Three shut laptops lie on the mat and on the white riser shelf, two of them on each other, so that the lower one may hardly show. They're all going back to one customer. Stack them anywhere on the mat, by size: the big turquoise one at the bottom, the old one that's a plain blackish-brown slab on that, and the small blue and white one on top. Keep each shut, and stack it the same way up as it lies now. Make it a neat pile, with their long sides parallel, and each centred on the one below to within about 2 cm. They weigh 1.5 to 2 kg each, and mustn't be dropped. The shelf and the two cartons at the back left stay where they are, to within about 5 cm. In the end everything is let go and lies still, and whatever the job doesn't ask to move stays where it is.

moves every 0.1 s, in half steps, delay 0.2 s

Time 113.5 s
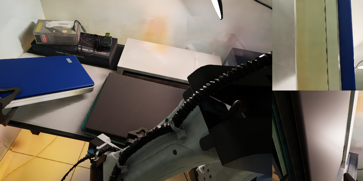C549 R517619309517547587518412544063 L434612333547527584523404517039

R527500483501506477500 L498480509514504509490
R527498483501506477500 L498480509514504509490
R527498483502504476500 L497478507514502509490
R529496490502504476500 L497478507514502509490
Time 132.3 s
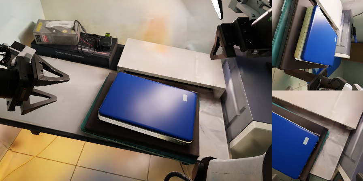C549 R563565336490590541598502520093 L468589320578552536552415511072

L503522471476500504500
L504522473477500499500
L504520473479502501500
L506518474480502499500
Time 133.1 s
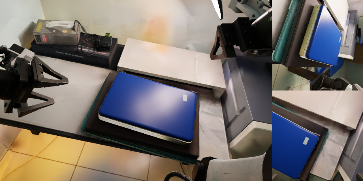C549 R563565336490590541598502520093 L467590319575555536554417514072

L506518474480500499500
L506518474478500498500
L506516477481500498500
L505514478481500498500
L505514478481500498500
L505514478481500498500
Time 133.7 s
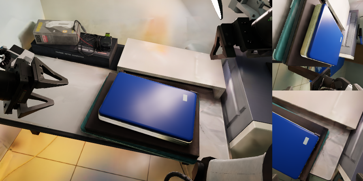C549 R563565336490590541598502520093 L467591319575556535554417515072

L505514478484502497500
L505514481484502497500
L505514481484502497500
L506514479484502497500
L505514481484502497500
L506514479484502497500
L506514479484502497500
L506514479484502497500
L506514479484502497500
L505514481484500497500
L504512483486500499500
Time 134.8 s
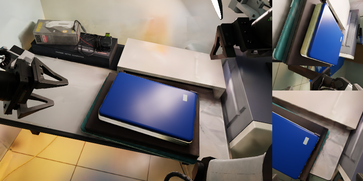C549 R563565336490590541598502520093 L468591319575556534554417516072

L503510487488500498500
L503510490488500498500
L502510491490500500500
L502508491490500500500
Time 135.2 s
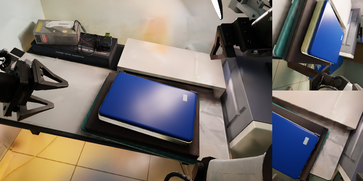C549 R563565336490590541598502520093 L468591317576556533554418518072

L501508493490500500500
L501508493491500498500
L501508493493500499500
L502508494493500499500
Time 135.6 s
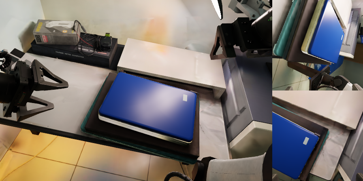C549 R563565336490590541598502520093 L468591317576557533554418518072

L502508494493500499500
L502508494493500499500
L501508493493500499500
L501508493493500499500
L501508493493500499500
L502508494493500499500
L502508494493500499500
L502508494493500499500
L499508494493500499500
L499508494493500499500
L501508496493500499500
L502508494493500499500
L501508496493500499500
L501508496493500499500
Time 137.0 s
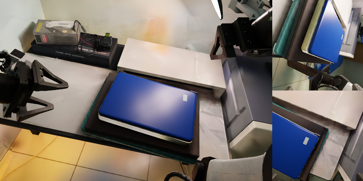C549 R563565336490590541598502520093 L468591317576557532554418519072

L501506496493500499500
L501506496493500499500
L500506497493500499500
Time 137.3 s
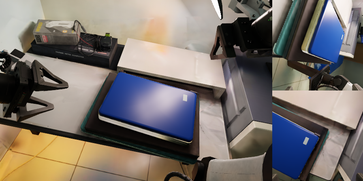C549 R563565336490590541598502520093 L468591317576557532554418519072

done
